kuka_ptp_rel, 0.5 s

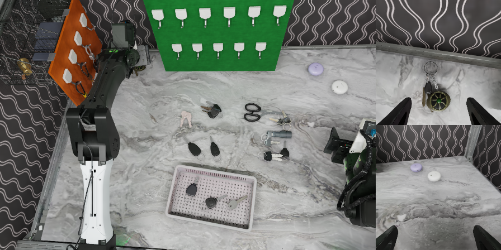R joints -2 90 14 57 6 5, 364 -343 88, 93 -16 -33, -18 -98 -4, 90. L joints -1 149 135 -33 -6 -7, 662 321 83, 67 13 -73, 17 -99 -2, 68. Camera -3 -1 868, 44 13 -89, 7 -99 -11

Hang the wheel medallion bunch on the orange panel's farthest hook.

L: PTP_REL {A1 -0.07, A2 0.26, A3 0.28, A4 -0.27, A5 -0.24, A6 0.21}
L: GRIP(67.9)
